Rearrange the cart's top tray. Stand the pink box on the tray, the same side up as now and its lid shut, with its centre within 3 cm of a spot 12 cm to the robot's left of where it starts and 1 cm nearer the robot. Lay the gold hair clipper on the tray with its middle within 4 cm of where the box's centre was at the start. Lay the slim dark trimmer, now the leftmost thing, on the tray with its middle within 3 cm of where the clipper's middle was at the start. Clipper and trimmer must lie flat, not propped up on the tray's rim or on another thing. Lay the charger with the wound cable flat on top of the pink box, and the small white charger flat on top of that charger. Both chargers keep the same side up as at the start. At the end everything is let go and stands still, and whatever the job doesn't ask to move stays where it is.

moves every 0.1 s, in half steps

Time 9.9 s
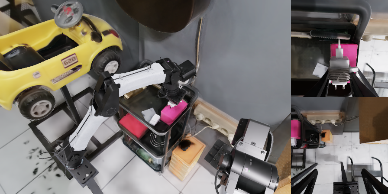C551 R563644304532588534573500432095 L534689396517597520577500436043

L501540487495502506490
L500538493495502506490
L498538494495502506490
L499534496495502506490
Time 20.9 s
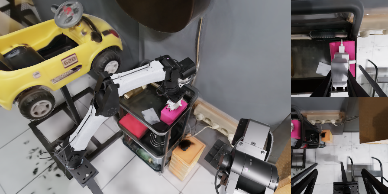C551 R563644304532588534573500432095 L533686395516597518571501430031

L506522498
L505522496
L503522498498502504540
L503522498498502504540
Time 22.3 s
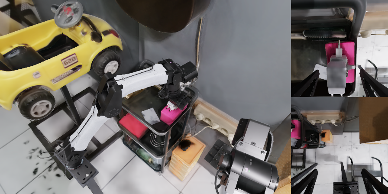C551 R563644304532588534573500432095 L535693394515598516572501431090

L521564488498490504500
L506548495500492503500
L502530503503494500500
L495518511499492498500
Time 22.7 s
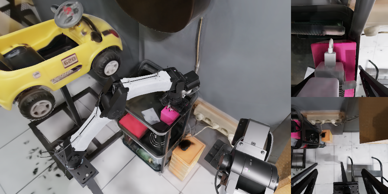C551 R563644304532588534573500432095 L536700392512598516573502432090

L490508520499490498500
L494498519499492498500
L495498514499492498500
L495498511499494498500
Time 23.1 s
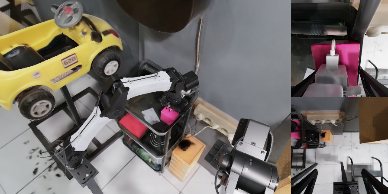C551 R563644304532588534573500432095 L536701393512598515574501433090

L497496510
L497496510
L496498508
L496496508
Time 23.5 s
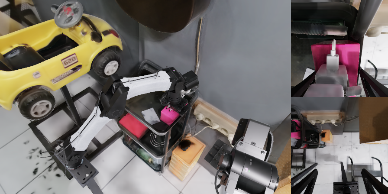C551 R563644304532588534573500432095 L536702393512598514575501433090

L497498507
L497498507
L497496507
L497496507503498500466
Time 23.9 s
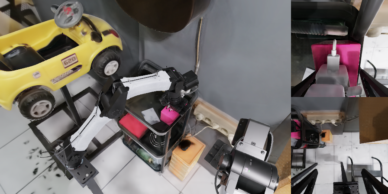C551 R563644304532588534573500432095 L536702392512598514575500434086

L497498507503498500466
L493498510502498503474
L491500514497498500477
L491500514494498499477
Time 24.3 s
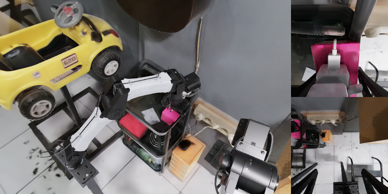C551 R563644304532588534573500432095 L537701392511598517575503434079

L491500514494498499477
L491476514496498495490
L492450516500500493490
L498426518501500487490
L502404520504500482490
L504406522504500482490
L502406520506500481490
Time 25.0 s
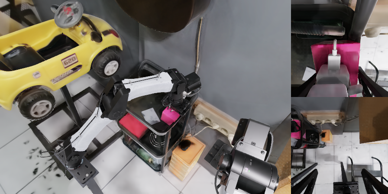C551 R563644304532588534573500432095 L537701392510598517575503434079

L497436517502498489490
L491464514498498497490
L491464514
L491462514496498495490
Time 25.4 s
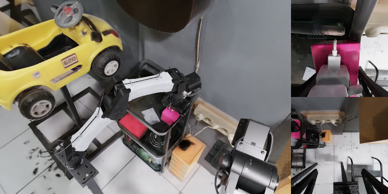C551 R563644304532588534573500432095 L537701392510598516575504434078

L491462514498498494490
L492462513498498494490
L493462515498498494490
L493462515498498494490
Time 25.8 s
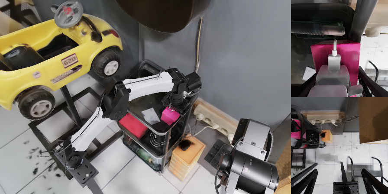C551 R563644304532588534573500432095 L537701392509598516575504434078

L492462513498498494490
L492462513498498494490
L493462515498498494490
L492462513498498494490
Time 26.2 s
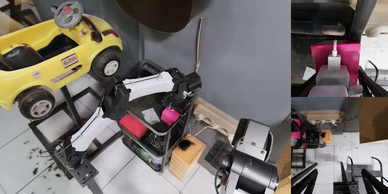C551 R563644304532588534573500432095 L537701392509598516575504434078

L493462515500498493490
L493462515500498493490
L492462513500498493490
L497482510
L501500504500500497490
L500500503500500497507
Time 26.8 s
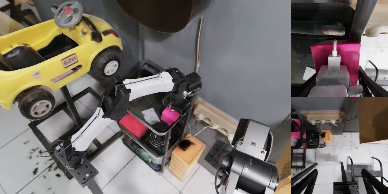C551 R563644304532588534573500432095 L537701392509598516575504434078

L497500502
L496500505499500496514
L496498505
L496494505499498496506
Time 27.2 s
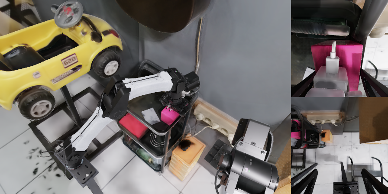C551 R563644304532588534573500432095 L536702393509598515576503435091

L500484500
L498482501
L495478504501500494500
L492480506
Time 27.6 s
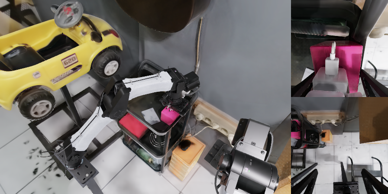C551 R563644304532588534573500432095 L536703393510598514576502435090

L490478507502498496500
L490476507
L490476507
L490476507
L490476507
L490476507
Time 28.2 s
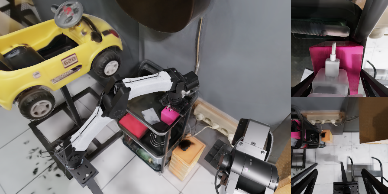C551 R563644304532588534573500432095 L536703393511598513576500435090

L489476505
L490476507
L492476506
L493478507
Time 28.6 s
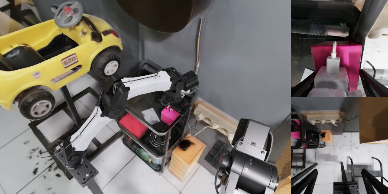C551 R563644304532588534573500432095 L536702393512598514576499435090

L493484507
L493486507
L493486507
L493486507
L493486507
L496484498504498502505
L502482489502496503505
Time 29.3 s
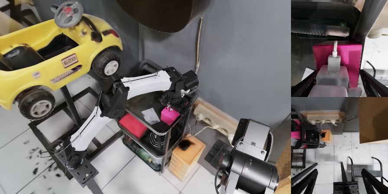C551 R563644304532588534573500432095 L535701393511598515577501436093

L503474488
L513472483
L520486480496504498500
L525498480495506496500
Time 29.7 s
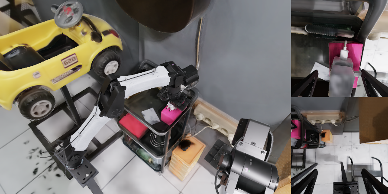C551 R563644304532588534573500432095 L534694396509598519579504439094

L524518482494506495500
L524532485494508495500
L520542483492508496500
L516548481493508497500
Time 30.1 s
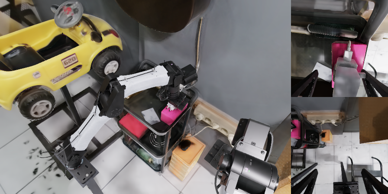C551 R563644304532588534573500432095 L532696397508598519580505440094

L524538478492508496500
L528528477494510495500
L531526478494510495500
L530526476494510495500
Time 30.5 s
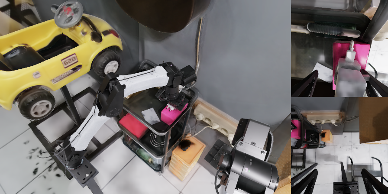C551 R563644304532588534573500432095 L532696397509598519580505440094

L530526476494510495500
L527528476492510496500
L525526477492508496500
L519524482493506497500
